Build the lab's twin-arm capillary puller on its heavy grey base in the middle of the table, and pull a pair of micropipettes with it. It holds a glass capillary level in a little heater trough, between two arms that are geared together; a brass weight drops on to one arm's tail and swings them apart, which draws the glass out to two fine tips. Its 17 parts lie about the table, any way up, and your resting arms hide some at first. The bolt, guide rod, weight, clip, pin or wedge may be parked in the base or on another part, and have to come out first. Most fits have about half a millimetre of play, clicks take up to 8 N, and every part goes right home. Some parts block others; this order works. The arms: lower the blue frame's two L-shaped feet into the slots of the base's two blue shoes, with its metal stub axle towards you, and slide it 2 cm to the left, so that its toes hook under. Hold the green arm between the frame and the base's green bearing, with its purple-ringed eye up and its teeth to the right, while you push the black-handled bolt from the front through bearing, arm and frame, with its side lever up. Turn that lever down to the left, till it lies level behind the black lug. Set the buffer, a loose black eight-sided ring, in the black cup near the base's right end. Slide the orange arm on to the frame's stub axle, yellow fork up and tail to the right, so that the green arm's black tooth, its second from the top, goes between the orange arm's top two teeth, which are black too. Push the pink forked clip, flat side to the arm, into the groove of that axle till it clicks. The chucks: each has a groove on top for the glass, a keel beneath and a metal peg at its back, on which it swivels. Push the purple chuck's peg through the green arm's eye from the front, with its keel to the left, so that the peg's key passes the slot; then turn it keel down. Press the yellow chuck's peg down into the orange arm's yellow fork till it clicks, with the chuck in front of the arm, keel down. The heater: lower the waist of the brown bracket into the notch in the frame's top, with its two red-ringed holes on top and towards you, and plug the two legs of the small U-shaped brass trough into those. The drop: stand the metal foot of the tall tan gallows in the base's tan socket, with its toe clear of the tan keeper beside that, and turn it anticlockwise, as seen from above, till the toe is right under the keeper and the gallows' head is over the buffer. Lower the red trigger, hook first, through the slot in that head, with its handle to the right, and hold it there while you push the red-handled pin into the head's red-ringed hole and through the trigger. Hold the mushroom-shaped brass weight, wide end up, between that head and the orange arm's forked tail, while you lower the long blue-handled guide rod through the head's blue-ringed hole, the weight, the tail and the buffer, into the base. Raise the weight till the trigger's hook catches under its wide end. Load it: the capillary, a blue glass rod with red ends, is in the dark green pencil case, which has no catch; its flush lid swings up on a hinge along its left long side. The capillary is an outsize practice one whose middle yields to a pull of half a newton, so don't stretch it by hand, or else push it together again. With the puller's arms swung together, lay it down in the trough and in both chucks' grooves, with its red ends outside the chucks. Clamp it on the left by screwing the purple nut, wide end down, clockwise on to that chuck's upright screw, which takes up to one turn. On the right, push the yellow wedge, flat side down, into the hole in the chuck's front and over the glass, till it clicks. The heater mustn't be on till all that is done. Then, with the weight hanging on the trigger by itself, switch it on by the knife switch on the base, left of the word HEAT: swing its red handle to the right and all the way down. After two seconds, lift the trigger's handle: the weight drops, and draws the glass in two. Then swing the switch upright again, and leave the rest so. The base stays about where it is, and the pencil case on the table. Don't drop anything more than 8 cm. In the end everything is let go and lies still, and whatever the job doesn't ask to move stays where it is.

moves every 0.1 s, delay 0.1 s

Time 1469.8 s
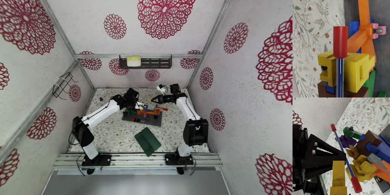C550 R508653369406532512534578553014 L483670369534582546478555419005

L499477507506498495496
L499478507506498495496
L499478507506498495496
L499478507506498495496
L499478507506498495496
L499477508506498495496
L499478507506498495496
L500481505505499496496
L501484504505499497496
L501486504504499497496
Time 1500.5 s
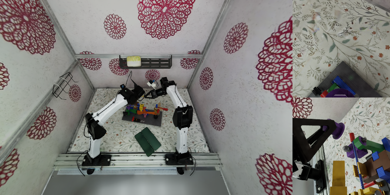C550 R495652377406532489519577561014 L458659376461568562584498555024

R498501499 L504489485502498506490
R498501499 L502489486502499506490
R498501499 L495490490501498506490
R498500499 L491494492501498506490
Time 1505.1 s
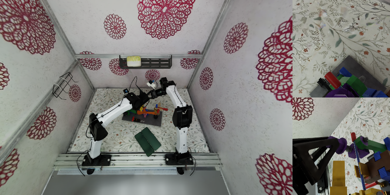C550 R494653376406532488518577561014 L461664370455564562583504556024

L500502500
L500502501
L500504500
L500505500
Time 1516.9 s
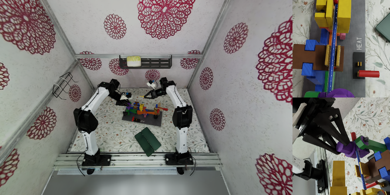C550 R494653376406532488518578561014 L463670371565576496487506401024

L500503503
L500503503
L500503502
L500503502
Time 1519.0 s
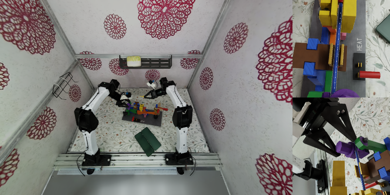C550 R494653376406532488518578561014 L463671372566575495488504401048

L501494499
L501494498
L501494498
L500494498
L501494498
L501494498
L501494498
L501494498
L501494498
L500494498
L501494498
L501494498
L500494498
L501494498
L501494498
L501494498
L501494498
L501494498
L501494498
L500494498
L500494498
L500495498
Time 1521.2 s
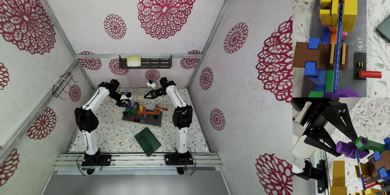C550 R494653376406532488518578561014 L463671372566575496488505401048

L500496498
L500497499
L500497499
L500497499
L500497499
L501495499500495500500
L502493498500490501500
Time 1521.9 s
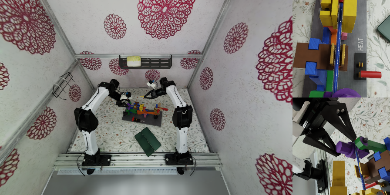C550 R494653376406532488518578561014 L463671372566575496488505401048

L502492498500485501500
L501492499501481500500
L501495502501479499500
L501498506501478499500
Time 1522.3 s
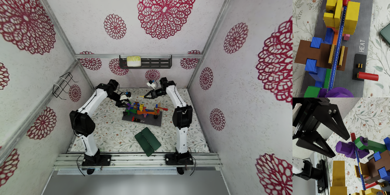C550 R494653376406532488518578561014 L463668370565576505501506400048

L502500509502477499500
L502501510502476498500
L502501510502475498500
L501498512503474498500
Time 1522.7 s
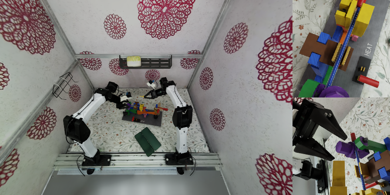C550 R494653376406532488518578561014 L462669369562576520523506403048

L501497513504473497500
L500498512504472497500
L499498512504472497500
L499497514504471497500
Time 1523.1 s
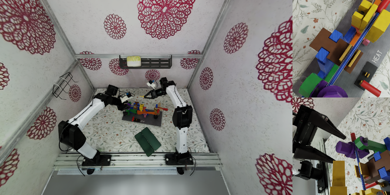C550 R494653376406532488518578561014 L463669369557575533542507410048

L499496514504471497500
L498497514505470497500
L496497513505470497500
L495497513505469497500
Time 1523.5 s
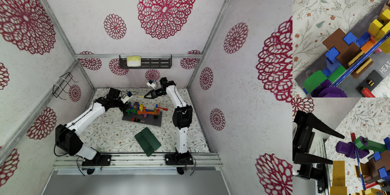C550 R494653376406532488518578561014 L463669369546574549565509425048

L494496513505468497500
L494496512505468497500
L493497511505468497500
L492497511506468497500
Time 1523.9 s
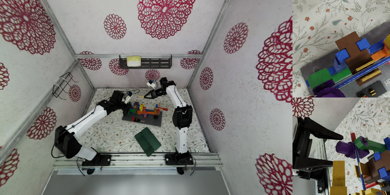C550 R494653376406532488518578561014 L464669369535573559580509441048

L491498511506468497500
L491499510506467497500
L491500510505467498500
L492502511505468498500
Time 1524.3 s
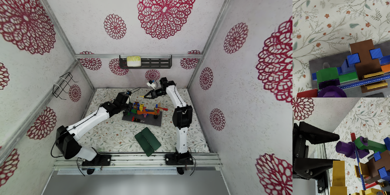C550 R494653376406532488518578561014 L464667369517570570594509467048

L492502511504468499500
L490502509504468499500
L490501508504469499500
L490502506504469500500
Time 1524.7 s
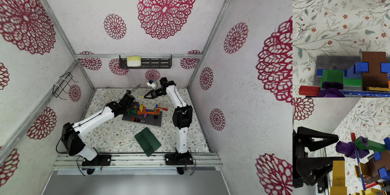C550 R494653376406532488518578561014 L464667371502568573599508489048

L489503505504470501500
L489504504504470501500
L488505503503471502500
L488505502503471502500
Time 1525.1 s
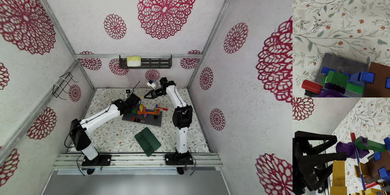C550 R494653376406532488518578561014 L464667371483567572598505518048

L488506501503472503500
L488508500503473503500
L488509499503475504500
L488510498503476504500
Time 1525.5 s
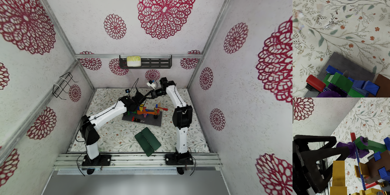C550 R494653376406532488518578561014 L464666372470567568592503538048

L489510497502477505500
L489510497502478505500
L491510497501484505500
L491511497501490506500
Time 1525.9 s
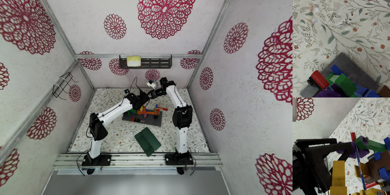C550 R494653376406532488518578561014 L463667372458566561583501556048

L492509497501495506500
L494507499501497507500
L494507500500498507500
L494507500500498508500
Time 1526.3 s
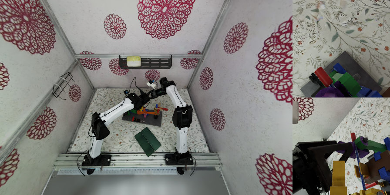C550 R494653376406532488518578561014 L463668371455567559579499561048

L494507501500498508500
L494507501500499507500
L495507502500499507500
L496507502500499507500
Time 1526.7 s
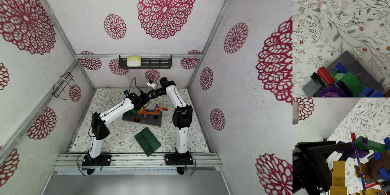C550 R494653376406532488518578561014 L462668371455567559579500561048

L496507502500499507500
L496506502500499507500
L495507502500499507500
L496507502500499507500
L496507502500499507500
L496506502500499507500
L496507502500499507500
L496507502500499507500
L496507503501499507500
L496507502501499507500
L496507503500499507500
L496507502500499507500
L496507502500499507500
L496507502501499507500
L496507503501499507500
L496507503500499507500
L496507502500499507500
L493510504500499507500
L491513505500499507500
L490515505500499508500
L491512505500499507500
L492506505501499506500
L492504505501499506500
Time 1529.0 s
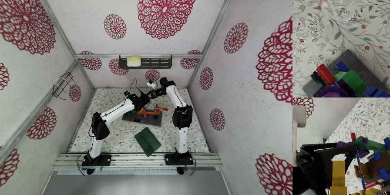C550 R494653376406532488518578561014 L462671371454567558579501561048

L494502503501500506500
L495500501501500507500
L496497501501500507500
L497495500501500507500
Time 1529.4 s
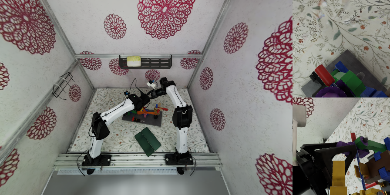C550 R494653376406532488518578561014 L462671371454567558579501561048

L497496500501499506500
L496500501501499507500
L495504501500499508500
L495506501500499508500
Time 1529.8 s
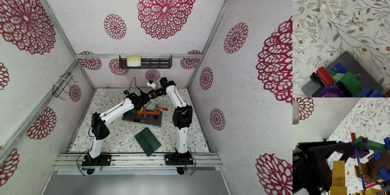C550 R494653376406532488518578561014 L463668371455567559579500561048

L495505502500499508500
L496506502500499507500
L496506502500499507500
L496506502500499507500
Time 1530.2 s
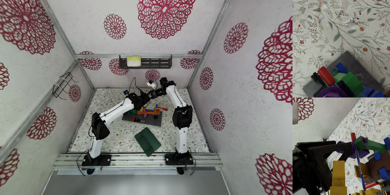C550 R494653376406532488518578561014 L462668371454567559579500561048

L496506502500499507500
L496506502500499507500
L496506502501499507500
L496507502500499507500
L497506502500500507500
L496505502500500506500
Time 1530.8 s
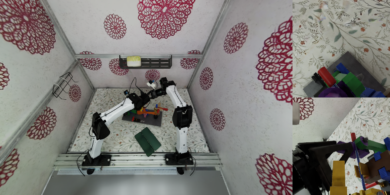C550 R494653376406532488518578561014 L462669371453566558579501562048

L496504502501500506500
L496504502501500506500
L497504502501500505500
L497504501500500505500
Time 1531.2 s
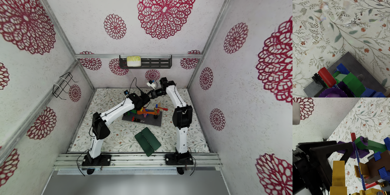C550 R494653376406532488518578561014 L462669371453566559579501562048

L497504501500500505500
L497504501500500505500
L497504501500500505500
L497504501500500505500
L497505501500500505500
L497504501500500504500
L498504500500500503500
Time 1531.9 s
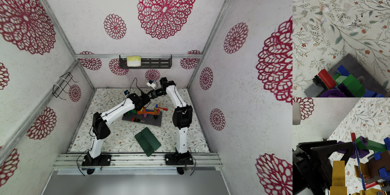C550 R494653376406532488518578561014 L462669371452565559579503562048

L498503500
L498503499
L499503500
L499503500
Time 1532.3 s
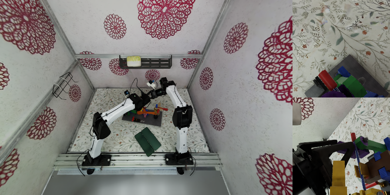C550 R494653376406532488518578561014 L462669372451564559579503562048

L499502500
L499502500
L498505499
L497507499
L497507499
L499502501
L500497502
L501495501
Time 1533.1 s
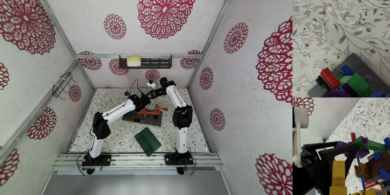C550 R494653376406532488518578561014 L461672371449564558579506562048

L501493501
L502492501
L501492501
L501494501
L500497500
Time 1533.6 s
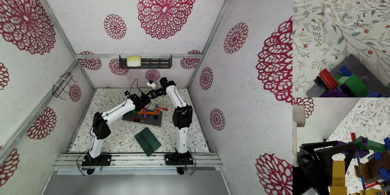C550 R494653376406532488518578561014 L461671371450564559579505562048

L500497500
L500498501
L500498501
L500498501
L500498501
L500498501
L500498501
L500498501
L500498501
L500498501
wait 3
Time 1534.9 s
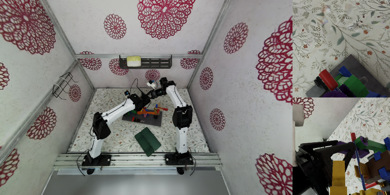C550 R494653376406532488518578561014 L461670371450564559579504562048

hold
L500500500500500500473
L500500500500500500473
L500500500499500500485
hold
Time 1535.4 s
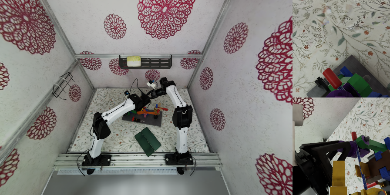C550 R494653376406532488518578561014 L461670371450563559579505562024

hold
hold
L502501500
L502501500
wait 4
L501502501496505501500
L502503502491510502500
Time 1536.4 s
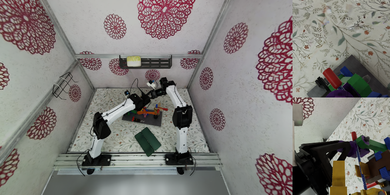C550 R494653376406532488518578561014 L461670371450564559579506561024

L503505501491515502500
L505506500491519500500
L505507498492521498500
L506506499492523498500
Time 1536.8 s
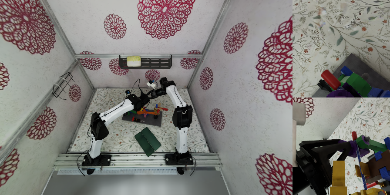C550 R494653376406532488518578561014 L461670372456565562587513549024

L507506501493524498500
L507506501493526499500
L507506501494527499500
L507506500494528499500
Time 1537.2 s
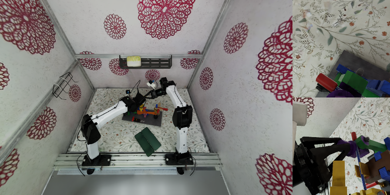C550 R494653376406532488518578561014 L461670372470568567595514529024

L507506500493529500500
L507506499493529501500
L507506499493530501500
L507507497494530501500
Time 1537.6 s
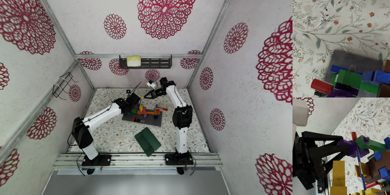C550 R494653376406532488518578561014 L461670372486571569599515505024

L506507496494531502500
L506508496494532502500
L506508496494533502500
L506508495494533502500
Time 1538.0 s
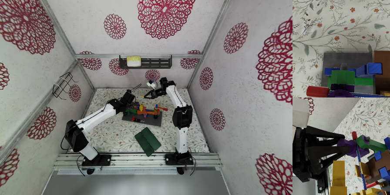C550 R494653376406532488518578561014 L461670373501573568598514483024

L506508494495533502500
L506508494495533503500
L506508493495533503500
L506508493496534503500
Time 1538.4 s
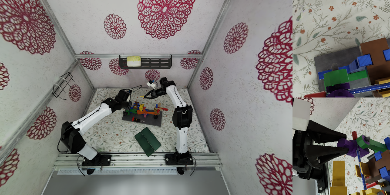C550 R494653376406532488518578561014 L462670373520577561588513455024

L506508493496534502500
L506508493496534502500
L506507493496533502500
L506507493496533502500
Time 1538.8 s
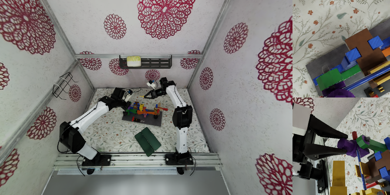C550 R494653376406532488518578561014 L462670373535579551573511432024

L505507493496532502500
L505506493497532501500
L505506493497532501500
L505506494498531501500
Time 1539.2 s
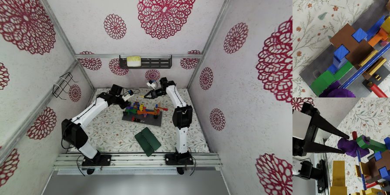C550 R494653376406532488518578561014 L462670373544581539556509418024

L505505494498531501500
L500500500500500500500
L500500500500500500500
hold
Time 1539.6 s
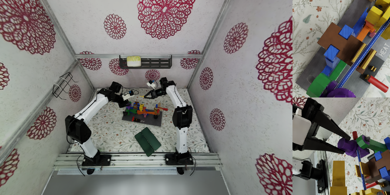C550 R494653376406532488518578561014 L463670373549583528542506409025

L498500501
hold
hold
hold
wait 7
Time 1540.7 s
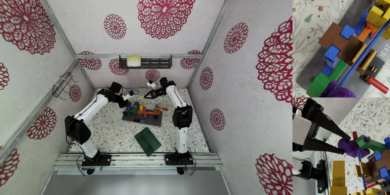C550 R494653376406532488518578561014 L463671373549583529543506410025

hold
hold
L500500500499500500516
L500500500499500500516
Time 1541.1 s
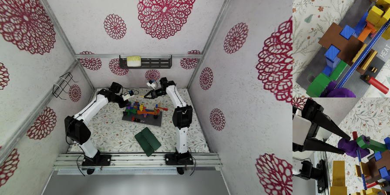C550 R494653376406532488518578561014 L463671373548582529543507410027

L501499500499500500510
hold
L502499499
L502499499
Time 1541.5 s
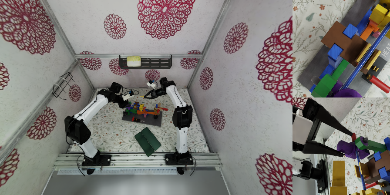C550 R494653376406532488518578561014 L462671373547583530543508410040

L502499499
L502499499
L502499499
L502499499
L502498499
L503498500
L503498500
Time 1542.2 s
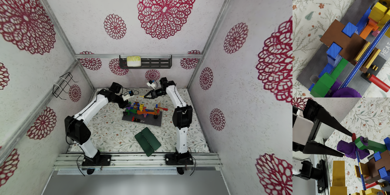C550 R494653376406532488518578561014 L462671373547583529543507410040

L503497501
L503497501
L503497501
L503497501
L503497501
L503497501
L503497500
L502498500
